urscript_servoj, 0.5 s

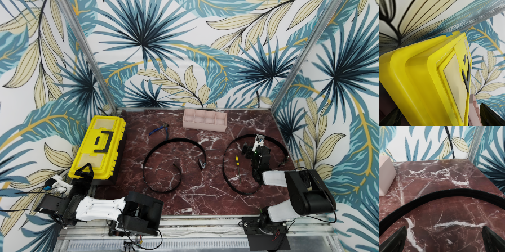R joints 4 87 21 44 18 2, 381 -328 88, 90 -24 -37, -23 -97 8, 93. L joints 82 54 32 -23 63 -19, 182 498 183, 93 18 -33, 38 -43 82, 93. Camera -103 68 891, 61 -3 -79, -1 -100 2
servoj([0.0636, 1.5141, 0.3692, 0.7732, 0.3201, 0.0412]) # right
rq_move(0) # right
servoj([1.4349, 0.9467, 0.5554, -0.3996, 1.1072, -0.3270]) # left
rq_move(0) # left

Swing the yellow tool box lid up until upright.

servoj([1.5031, 0.8496, 0.6165, -0.3108, 1.3243, -0.3777]) # left
